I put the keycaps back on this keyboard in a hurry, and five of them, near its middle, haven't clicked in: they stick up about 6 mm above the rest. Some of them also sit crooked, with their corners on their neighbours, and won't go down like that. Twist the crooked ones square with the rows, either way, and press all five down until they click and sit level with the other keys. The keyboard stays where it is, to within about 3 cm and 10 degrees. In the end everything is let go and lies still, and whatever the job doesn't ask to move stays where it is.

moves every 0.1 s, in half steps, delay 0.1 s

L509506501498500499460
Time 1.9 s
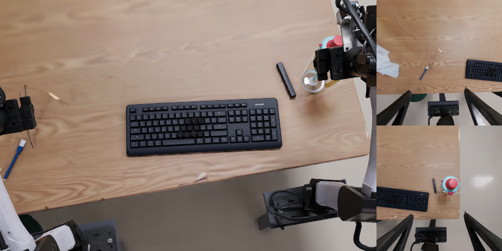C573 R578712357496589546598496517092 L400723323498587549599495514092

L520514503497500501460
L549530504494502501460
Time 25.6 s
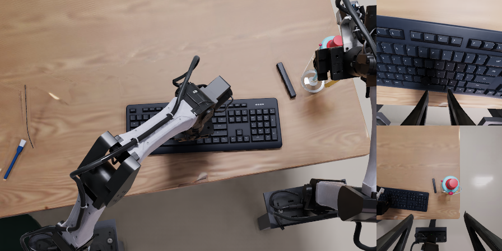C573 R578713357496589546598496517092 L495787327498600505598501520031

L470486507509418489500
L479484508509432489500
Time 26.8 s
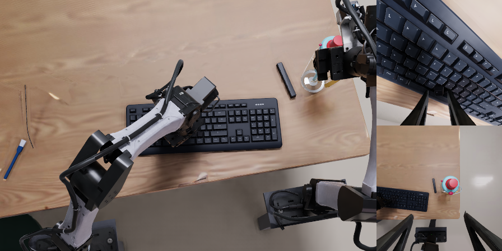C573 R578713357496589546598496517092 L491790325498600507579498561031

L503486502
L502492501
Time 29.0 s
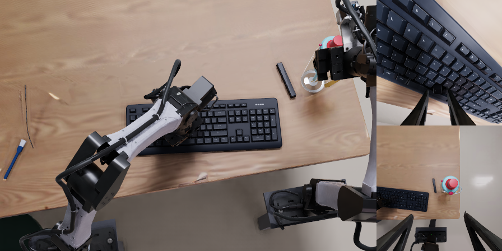C573 R578713357496589546598496517092 L491790326500600509578495562031

L498506499
L498506499
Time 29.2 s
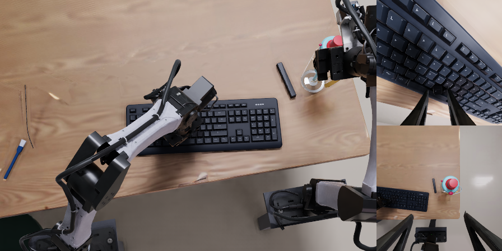C573 R578713357496589546598496517092 L491790326500600509578495562031

L498506499
L498504499
L500504500
L500504500
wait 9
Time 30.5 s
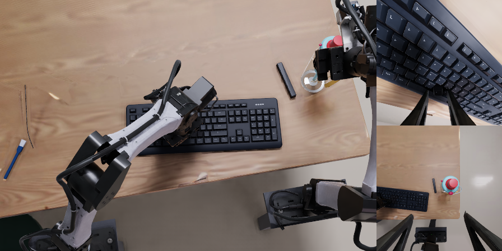C573 R578713357496589546598496517092 L491791326499600508578495562031

hold
hold
L499498502500502500481
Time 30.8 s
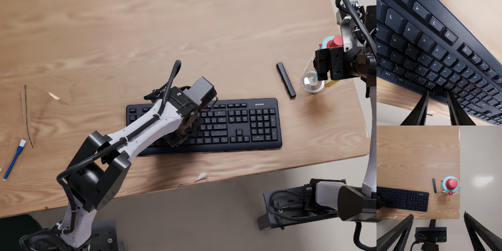C573 R578713357496589546598496517092 L491791326499600508578495562031

L499498502500502500481
L499498502500502500490
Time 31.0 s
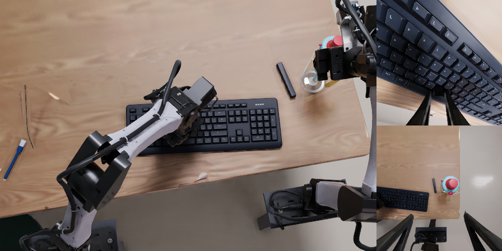C573 R578713357496589546598496517092 L491791326499600508578495562018

L500498500
hold
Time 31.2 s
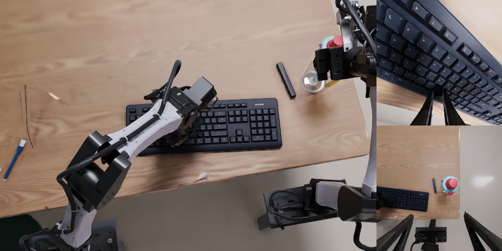C573 R578713357496589546598496517092 L491791326499600508578495562015

hold
L501498503501536503507
L501498503501570503500
L502498504501598506500
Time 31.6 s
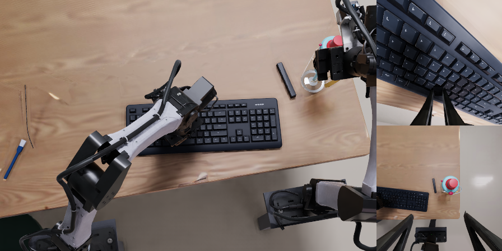C573 R578713357496589546598496517092 L490791326500600508583495556015

L501498503501614506500
L501498503501586506500
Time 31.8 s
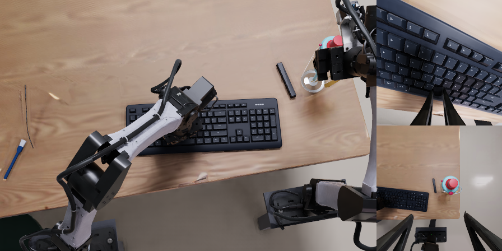C573 R578713357496589546598496517092 L489791327501600508593496535015

L502498501501554503500
L502496501502528501514
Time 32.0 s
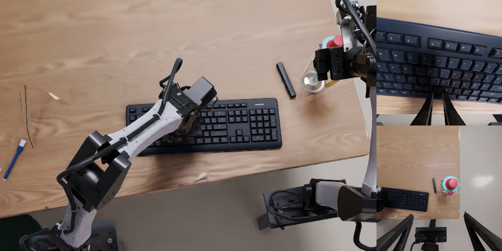C573 R578713357496589546598496517092 L489791328502600507599497515015

L502494501502514501512
L504474505507508497506
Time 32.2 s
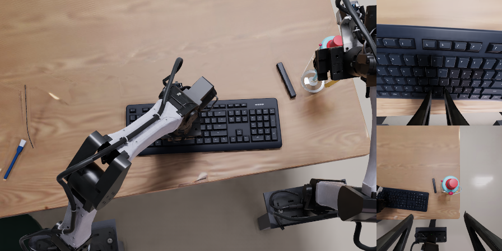C573 R578713357496589546598496517092 L489791328502600507600497508024

L506454509511504493500
L508448510512502491500
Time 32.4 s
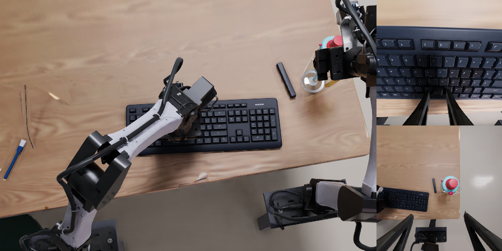C573 R578713357496589546598496517092 L488791328502600507600497507027

L510440511514502490500
L509448508514502490479
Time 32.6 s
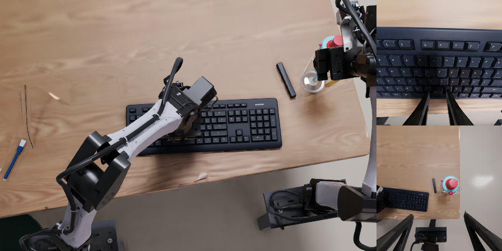C573 R578713357496589546598496517092 L489790329503600508600497506027

L509460508510502492479
L503482502504502498491
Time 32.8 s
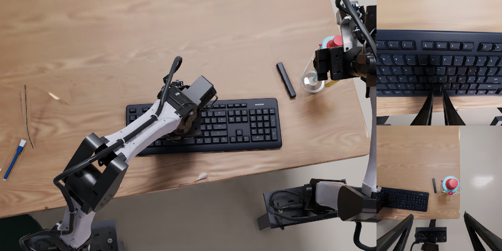C573 R578713357496589546598496517092 L489788329504600509600495506009

L502498501502502501500
L500510500498502503500
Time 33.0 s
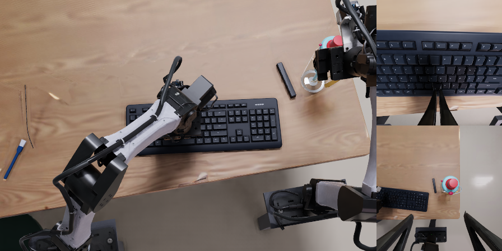C573 R578713357496589546598496517092 L489788329504600509600495506002

L498522496497502505500
L496532495493502507500
